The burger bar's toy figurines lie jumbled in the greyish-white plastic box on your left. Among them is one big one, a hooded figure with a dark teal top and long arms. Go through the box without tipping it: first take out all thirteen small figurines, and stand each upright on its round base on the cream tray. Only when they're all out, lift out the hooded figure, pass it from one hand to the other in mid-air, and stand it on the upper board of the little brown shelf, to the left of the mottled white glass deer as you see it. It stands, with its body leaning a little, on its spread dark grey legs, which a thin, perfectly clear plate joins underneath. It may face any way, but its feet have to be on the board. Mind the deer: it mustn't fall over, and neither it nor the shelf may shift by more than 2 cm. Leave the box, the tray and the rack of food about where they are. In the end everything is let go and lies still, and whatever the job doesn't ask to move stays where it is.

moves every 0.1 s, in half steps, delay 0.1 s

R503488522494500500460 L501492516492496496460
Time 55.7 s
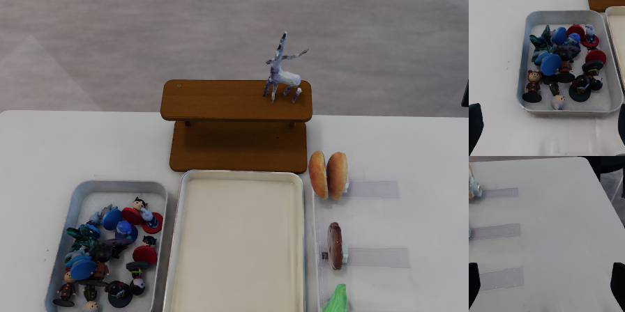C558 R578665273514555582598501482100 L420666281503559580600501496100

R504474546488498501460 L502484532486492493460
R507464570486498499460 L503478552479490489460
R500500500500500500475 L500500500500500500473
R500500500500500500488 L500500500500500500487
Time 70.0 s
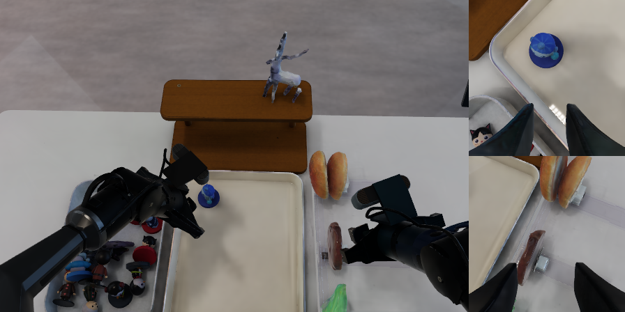C558 R543671322479583552594502535042 L467691343517592536566517426023

L449488442491542526500
L449488442491542526500
L449486442489542525500
L447486443489542525500
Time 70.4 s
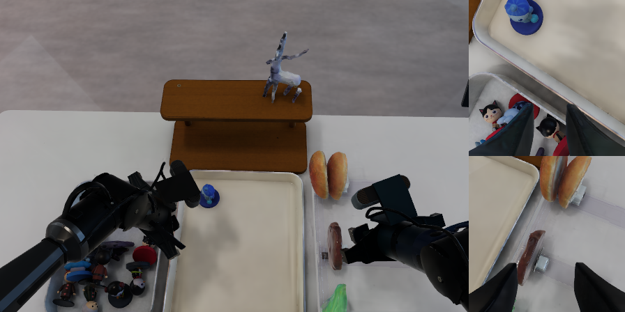C558 R543671322479583552594502535042 L461688334512595529544521413023

L447486443487544525500
L462492458491530516500
L464494462491526514500
L464496464491522512500
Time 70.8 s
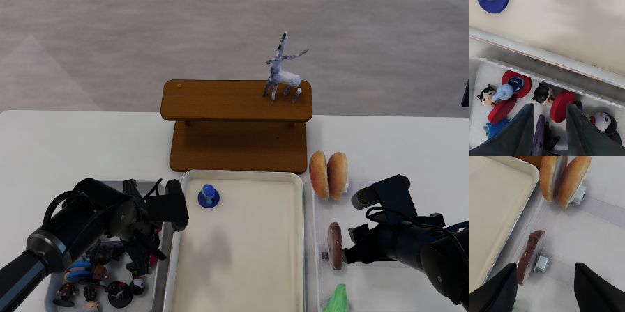C558 R543671322479583552594502535042 L455686327507597523521521404023

L464496462489522513500
L468504468489516511500
L473510473488510509500
L475514479488504509500
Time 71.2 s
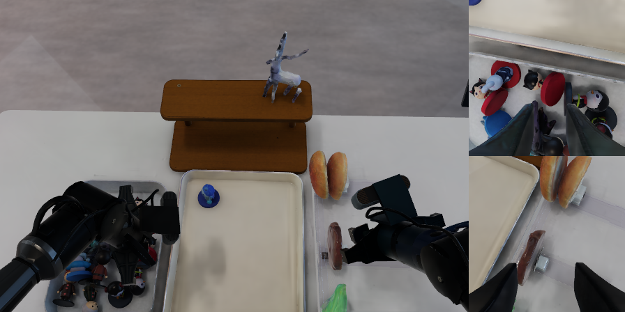C558 R543671322479583552594502535042 L451686323504598518509518402023

L477512483490502506500
L479512485490500506500
L481516485490500506500
L481518485488498505500
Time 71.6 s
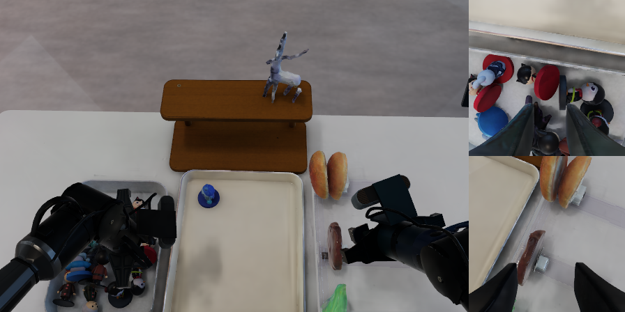C558 R543671322479583552594502535042 L449687322503599516508516402023

L481518485490498504500
L485514487492498504500
L489510489492500504500
L492506490494500502500
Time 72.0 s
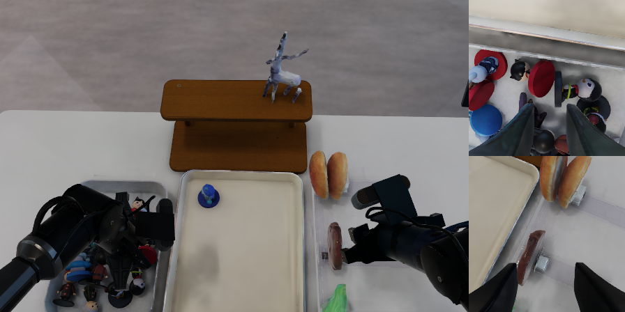C558 R543671322479583552594502535042 L448689321501599514508514401023

L490506493494500502500
L492504492
L492504492
L494504494
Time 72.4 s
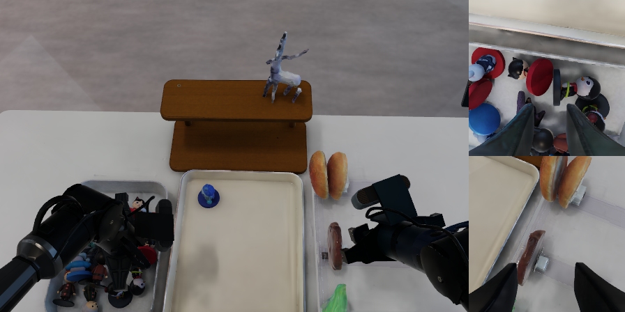C558 R543671322479583552594502535042 L447689320501599513508513401023

L498502496
hold
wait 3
L496520498
L490538498504500500500
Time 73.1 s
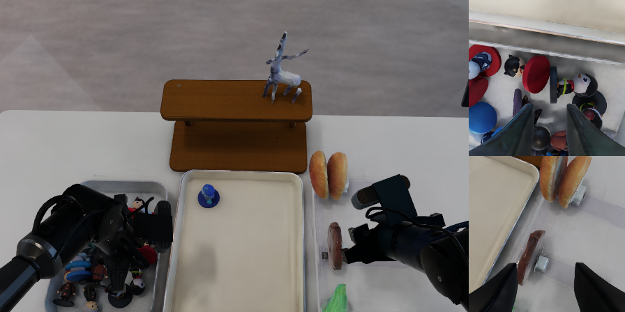C558 R543671322479583552594502535042 L446690320500599511508511401023

L486558501
L488566509510500500500
L495558514510500500500
L499546516508500498500
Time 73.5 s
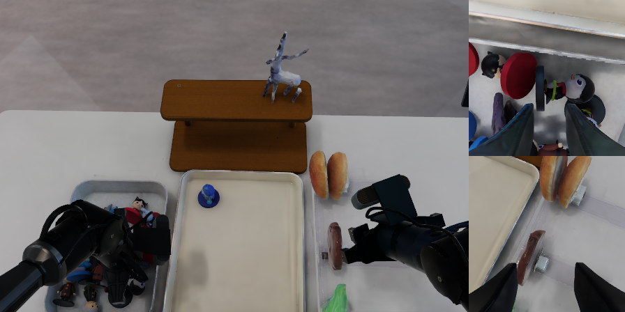C558 R543671322479583552594502535042 L444700318499599510507510401023

L503528518506500498500
L503518516506500498500
L500512508
L502504508
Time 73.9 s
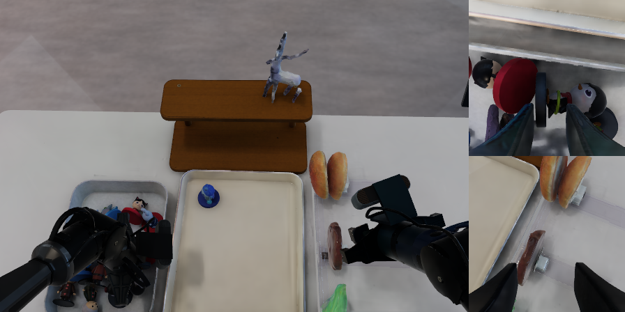C558 R543671322479583552594502535042 L444705319499599512507512401023

L502500510504500498477
L502498510504500498477
L502498510506500498491
L502498510506500498494
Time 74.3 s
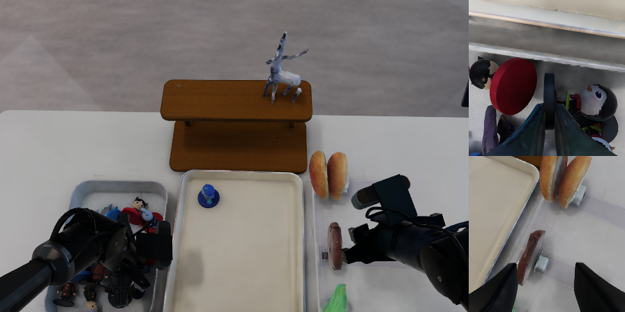C558 R543671322479583552594502535042 L444705319499599511507512401007

L502498510504500498494
L502498506504500500494
R490500498504498504500 L500488506
R482500497508498510500 L500476510
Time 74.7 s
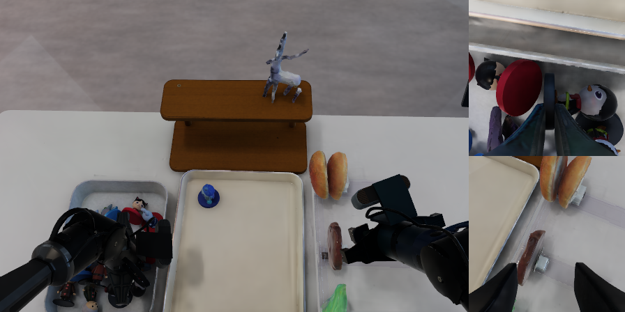C558 R543671322479583552594502535042 L444705320500599513508513401007

R466500496513496517500 L499454518
R454500492517496523500 L499434524
R446500493519496525500 L499418524500498496494
R442498493521496527500 L501410522502494494494
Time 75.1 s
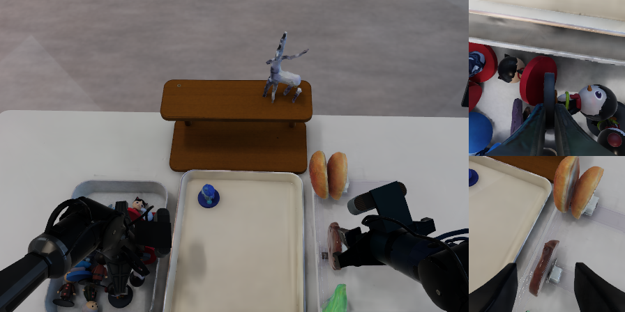C558 R538671322471577557593507537042 L444699324499599515508515401007

R460498494515498519500 L503436512500494494494
R458496494513498521510 L512440505503488484494
R450498492515496525510 L520436501507480474494
R437498489517496529506 L530426501508474466494
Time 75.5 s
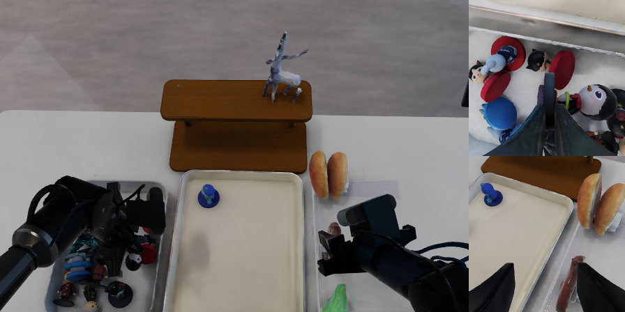C558 R530671321461567563591515539048 L444689327503598517512517402007

R431496489518496531500 L536424502508470462494
R427496492518496531500 L538430502506468458494
R425500492516498531500 L538434502502468456494
R423504490516498531500 L540438500498470456494
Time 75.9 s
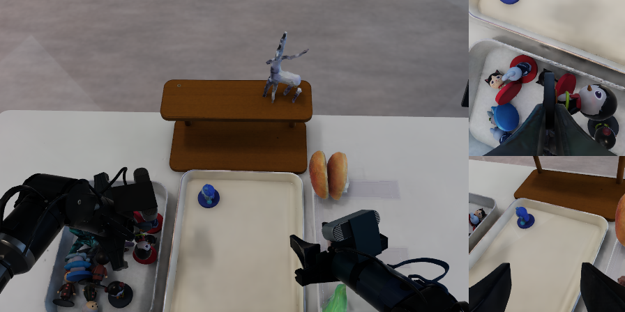C558 R518670320449553568586526544052 L449679328519595523531517406007

R421504490516498531500 L542442502496470456494
R419502488518500531500 L544450502492470456494
R417502488518502531500 L544456502490470456494
R417500488519504529500 L544462500486472457494
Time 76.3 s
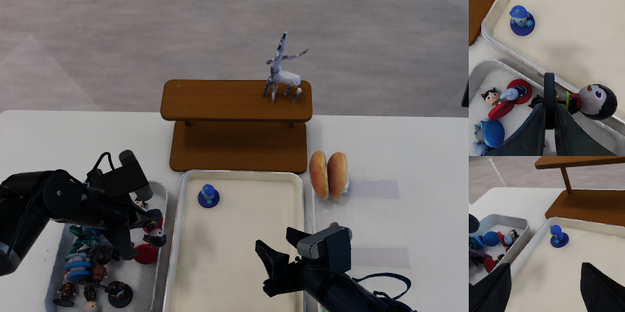C558 R504670318441536572580537548052 L454672329536590526549505413007

R419500490519504527500 L542468500484474457494
R448500493515504517500 L530476499488482469494
R452496494515504517500 L530486499485484471494
R452496494515504517500 L530494499481484473494
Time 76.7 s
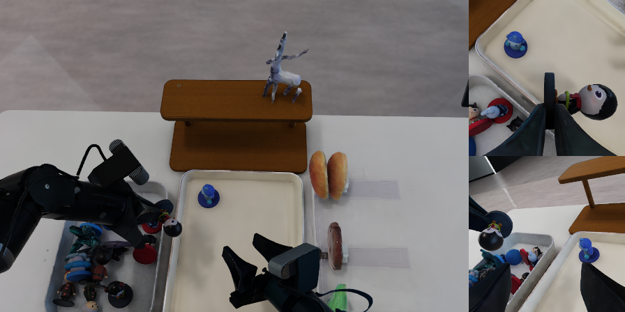C558 R492671317438522576576542550052 L459668330549583526560490421007

R456496494515504515500 L528498497479484475494
R464500500513504513500 L532506496475482471494
R470502503510506509500 L532510496472482469494
R478502505506504506500 L528508495477486475494
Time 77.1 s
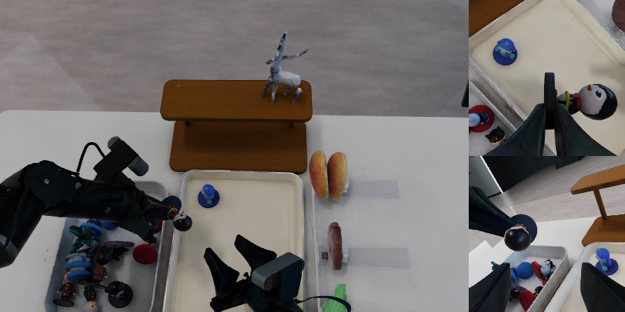C558 R486671317439511578574544551052 L463669331557579524565475428007

R488504505 L524506495479488479494
R494504504 L522506495481490483494
R496506506502502500500 L520506497481490483494
R496506506 L520508497481490483494
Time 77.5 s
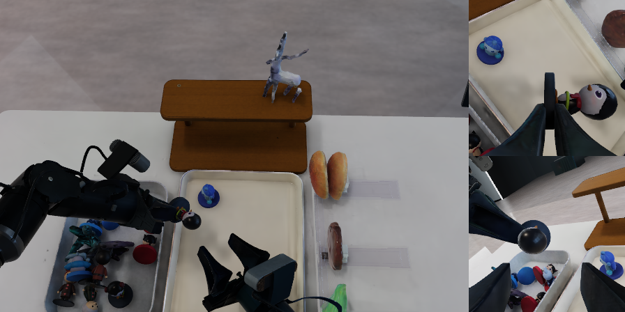C558 R484672317440509580574544551052 L465671331562576520567462437007

R498504506 L516504497485494485494
R500504506 L516502497487494487494
R500504506500502500500 L518502495487494487494
R500504504 L516500493489496489494
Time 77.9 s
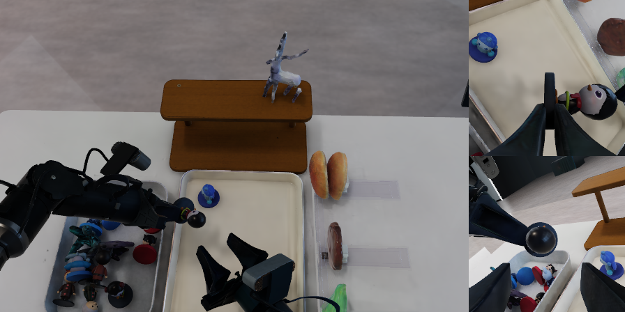C558 R483673318440509580574544551052 L467673332566573518567454442007

R500502504 L512498495492498492494
L508496496496500494494
L508494496496500494494
L508492496496500494494
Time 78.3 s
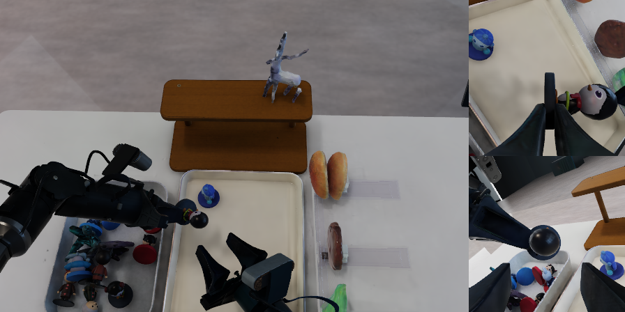C558 R483673318441509580574544550052 L468674331567572517567451445007

L508492496496500494494
L508494496
L504494496
L502496498
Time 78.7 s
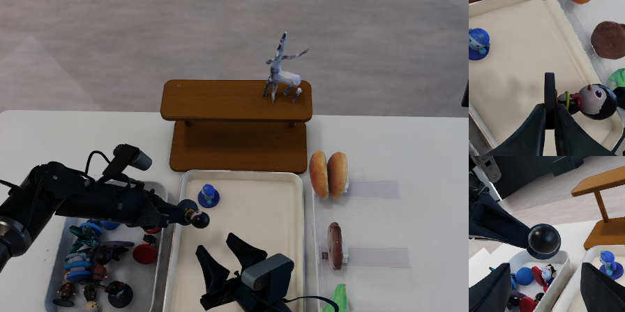C558 R483673318441509580574544550052 L468674331568571516567449446007

hold
hold
hold
R491494512502496494500
R483486527503494488500
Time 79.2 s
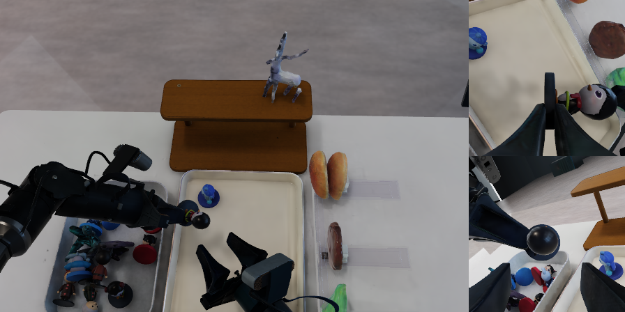C558 R483673319441508580574544550052 L469673331569571516566448446007

R472488537503490484500
R464492540503488482500
R466500532501490486500
R469508526500492490500
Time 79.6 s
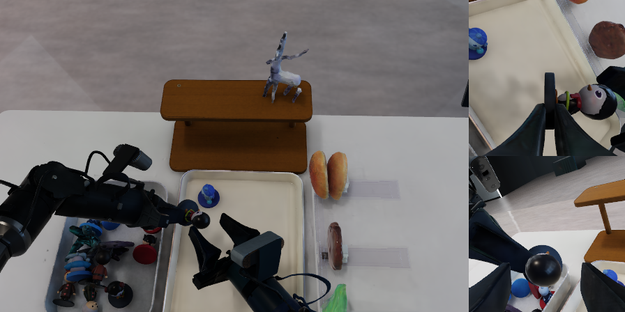C558 R479669326440509579575539553052 L469673331569571516566448446007

R477512513498494494500
R482512507498496494500
R490510500498496496500
R494508498
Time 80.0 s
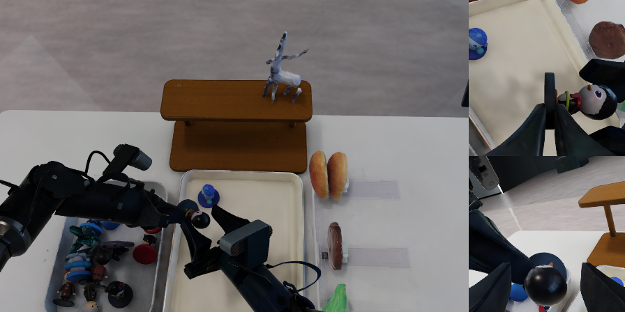C558 R476670329439510578575537554052 L469673331569571516566448446007

R496506496498496496460
R496506496498496496460
R494506494498496496462
R498508496498498496472
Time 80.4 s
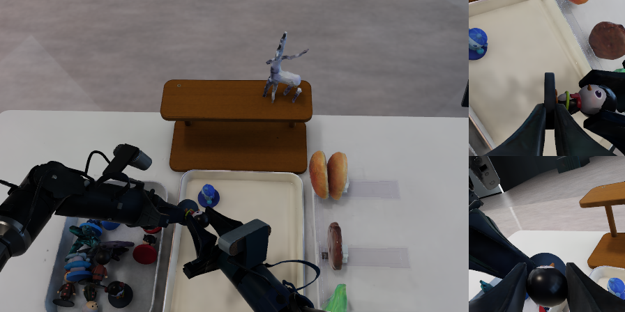C558 R476670329438510578575537555028 L469673331569571516566448446007

R498508496498498498473
R498508496498498498473
R498506496 L502500500500500500514
R498506496 L502500500500500500514
R498506496 L500500500500500500510
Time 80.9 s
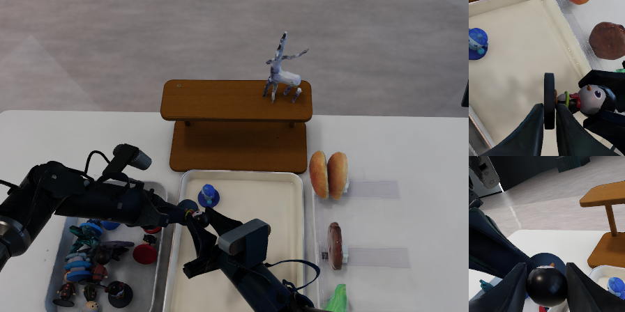C558 R476671329438511578575537555028 L468673331569571516566448446014

hold
R500496500
R502496500
R502496502 L492490496
R504498502 L482480495
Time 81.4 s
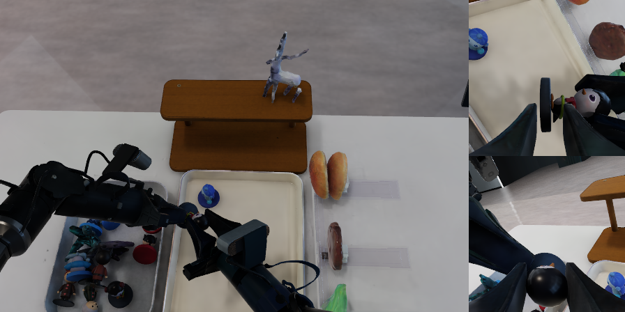C558 R476672329438513577575537555028 L468673331569571516566448446019

R506500504 L465472490504504504500
R508504504500500500490 L451470486508508510500
R511510513494500492490 L447488479517516517500
R515516525489498487490 L447508477523526525500
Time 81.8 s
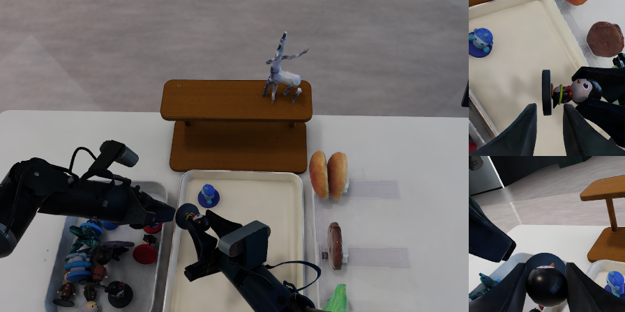C558 R476672329437513577575536555028 L463669330568571516566450444019

R516522535481496477490 L449524475525532529522
R514518541479494473490 L448534471526534531522
R514516545476492469490 L448538469524536531511
R516516545476490467490 L450538468524536531500
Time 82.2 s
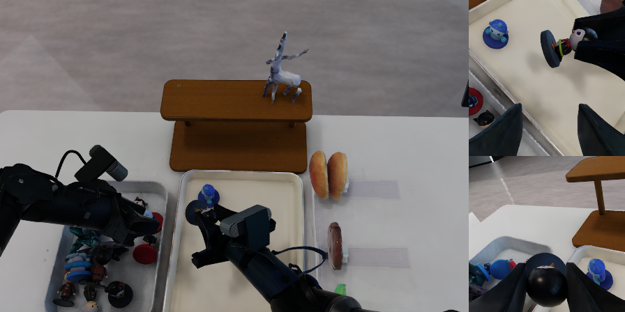C558 R479677334439529574578533553028 L456671326561578517561468428040

R516516543476490465490 L448538471522538531500
R516518541478490465490 L449536473522538533500
R516520541478488463490 L449536475522538533500
R518528541476490463490 L447536475520540531500
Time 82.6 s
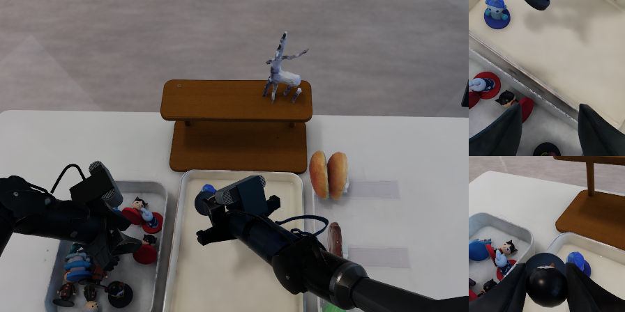C558 R481680342442549565581525554028 L449676322551585515548486413041

R520530539476490463490 L447536475518540531500
R522530539476492463490 L447536475518542531500
R522528539478492461490 L447536475515542529500
R522526539478490461490 L445536477513542529500
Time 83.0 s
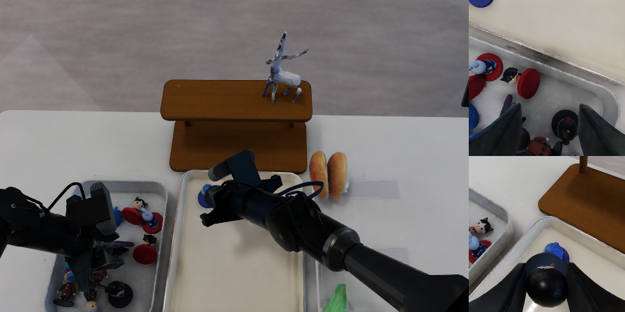C558 R484685349450567555581515556028 L441680317541590512528500404041

R522526537480490461490 L449536477511540527500
R522524533482492465490 L455534478507538526500
R519518523487494473490 L465526484505528520500
R515518515489496481490 L475524485501520514500
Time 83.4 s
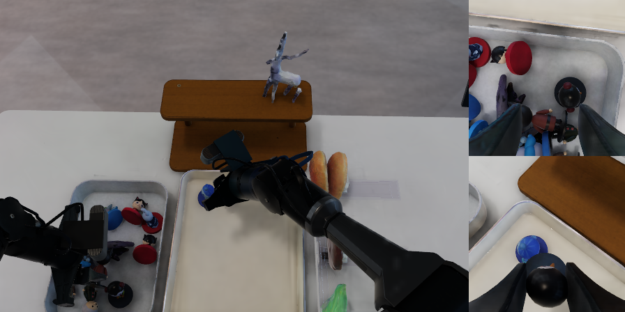C558 R486690355462581544581506559028 L435685313532594509506507400041

R512516509493496486490 L485524487498512508500
R508514508496498490490 L489524487496508506500
R508514508496498492490 L491524488496508506500
R506510508496500494490 L491524488496508506500
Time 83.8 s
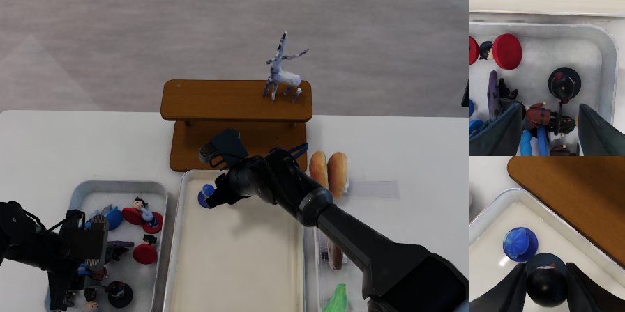C558 R488694357467585541580502561028 L433687312530595507499507400041

R506510506 L493524488494506504500
R506510504 L495526488492506504500
R506506504 L498522490494504504500
R504500502 L496518492496504504500
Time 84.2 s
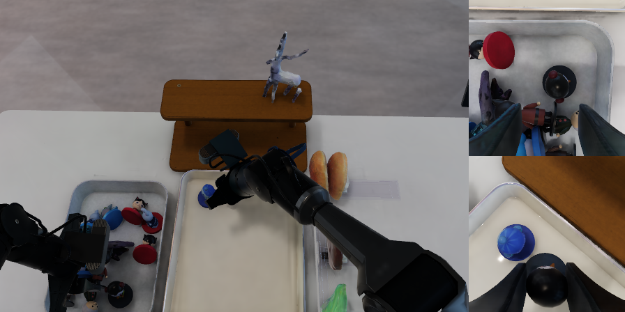C558 R488696357469587539579501561028 L433689310529596504497505400041

R504498502 L496516494
R504498502 L496514496
R504498502 L496514496
R502498502 L496514496
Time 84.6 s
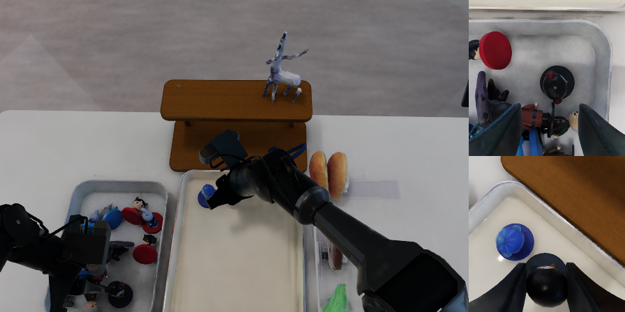C558 R488697357469587539580501561028 L433689310529596503497504400041

R502498502 L496510496
L498506498
hold
hold
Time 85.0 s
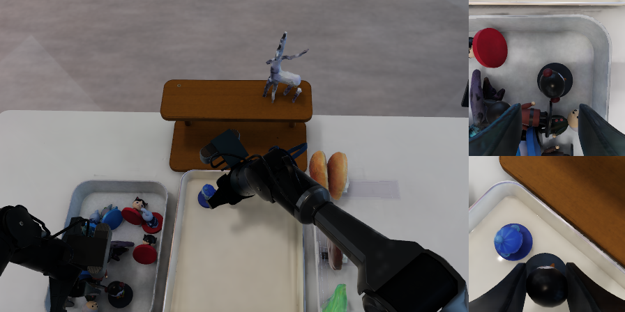C558 R489697358469587539580501561028 L433691310527596502496504400041

hold
hold
R498510500500500498490 L506518500496498502500
R498522502498500496490 L512538499494496504500
R498534504498500494490 L516556497494494506500
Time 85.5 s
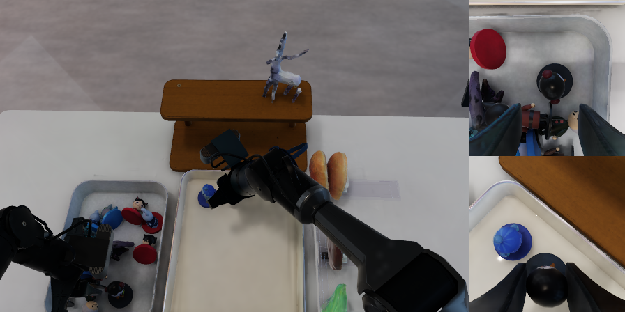C558 R489697358470587539580501561028 L433692310527596501495503400041

R496540504 L518564499494492506500
R496534502 L516556501496494504500
R494526502 L512546503
R494516502 L508530504
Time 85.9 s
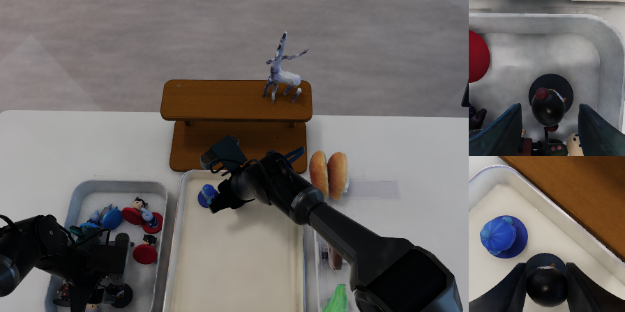C558 R489703358472588538579499561028 L436703309523597499496499400041

R496512500 L506518502
R496508500 L506508502
R496506500 L506502502
R496504500 L506500502
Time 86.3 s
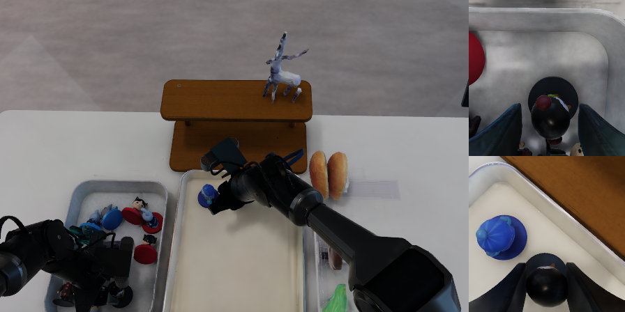C558 R489705358472588538579499561028 L436706309522597499497500400041

R496504500 L506500502
L504500502
L504498500
R500502498500500500516 L504498500500496498460
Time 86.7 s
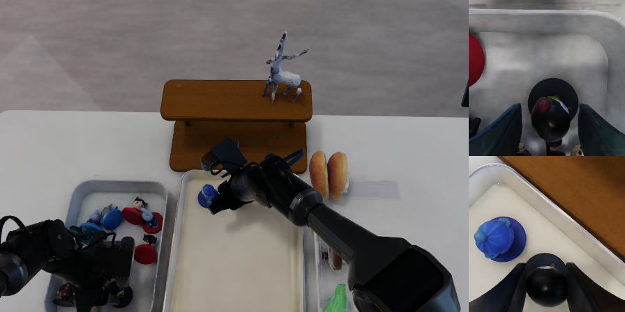C558 R489705359472588538580499561028 L436706309523597499497499400041

R500500498500500500516 L502498500500498500460
R500500498498500498513 L502498500500498500474
L500498500502498500475
L500498502502500500475
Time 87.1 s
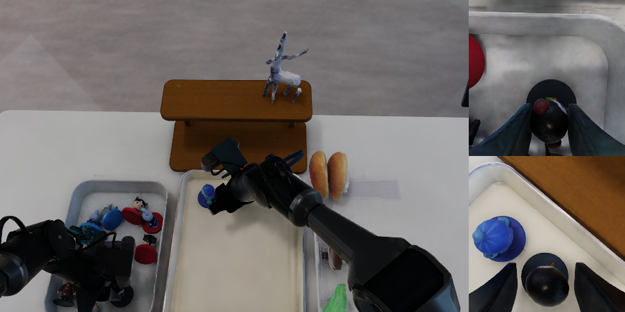C558 R489705359472588539580499560042 L437706309523597499498499400026

hold
hold
R502490494 L502490502
R504480492 L506482504
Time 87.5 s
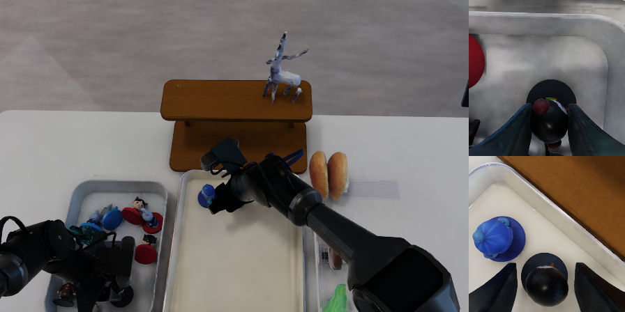C558 R489705358472588538580499560042 L437706309523597499498499400026

R509456486 L512464507
R513434481 L518448509
R534426466 L525434515
R554430453498502500500 L527428517498500502490
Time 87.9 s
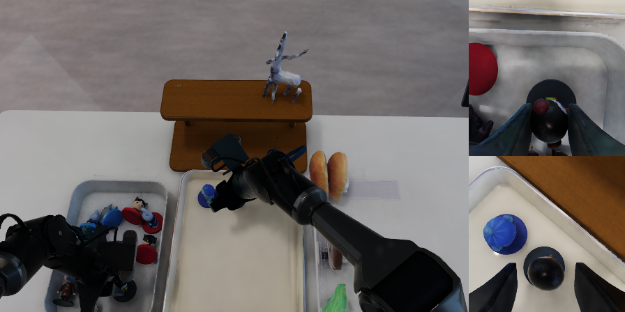C558 R491698357473588538580499560042 L440701311524597500499501400026

R568448449496506498500 L533444524498496502490
R574462450496508498500 L538462532496492504490
R578470454496510500500 L540476538496490504490
R578472456496510500500 L544490548496486504490
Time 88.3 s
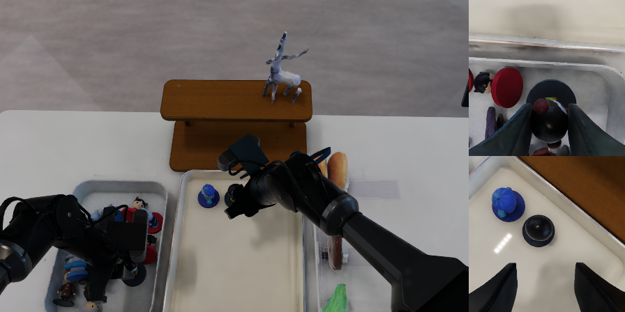C558 R500689348474589537581499559042 L446692316524597501502501400026

R576470458498510502500 L549498554496484502490
R574470458500510504500 L551502556498482502490
R574472456502512504500 L553502559500480502490
R572470456504512506500 L553502563502478502490
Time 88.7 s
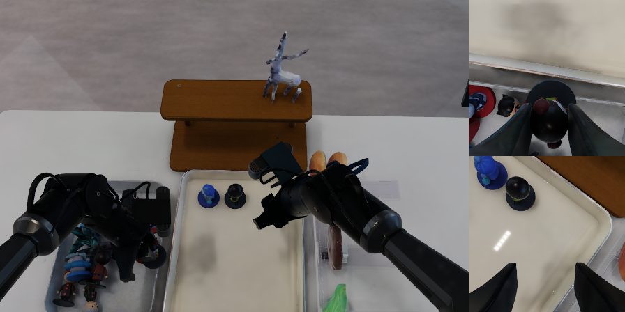C558 R512685340477590537584499555042 L455692323524597501511498401026

R570468458504512508500 L553500565502476502490
R570468460506514508500 L553502567504476500490
R570468460508514510500 L555502567506474498490
R568470461508514510500 L553502567506474498490
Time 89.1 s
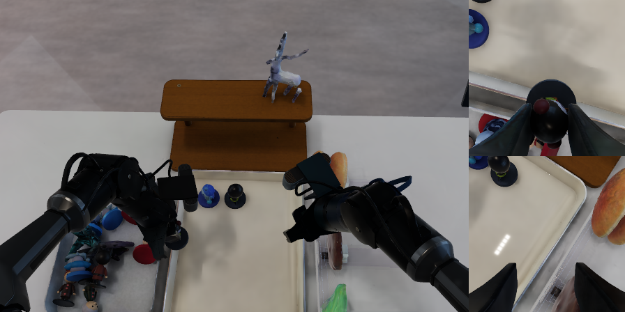C558 R524680332478589540587500549042 L464692332524597504524498403026

R545478476508510508500 L534500548506482500490
R539480480508510506500 L524506537506488500490
R537482480508508506500 L518510531504492500490
R541482480508510506500 L518512531504492500490
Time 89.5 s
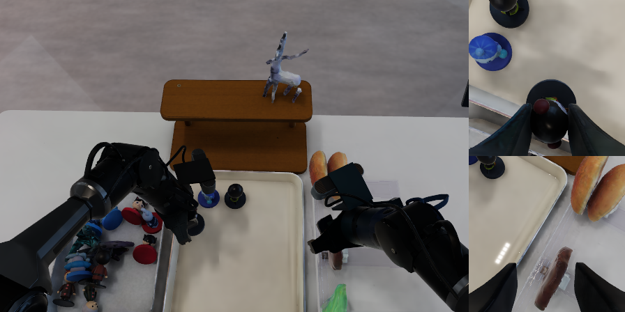C558 R532676327478587544590501544042 L471693339524597507534498406026

R537484482508510506500 L515510527504492500490
R529486487508508506500 L513508523506494500490
R524488491506506506500 L509506522506496500490
R514492495504504506500 L507502520
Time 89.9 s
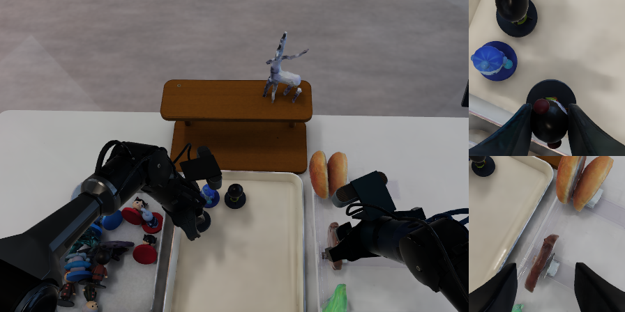C558 R538673324478585548592501540042 L473696341525597508538498408026

R512494495504504504500 L503502518
R512494495506504504500 L503502514
R516492495506504504500 L503504514
R516492495506506504500 L503506512
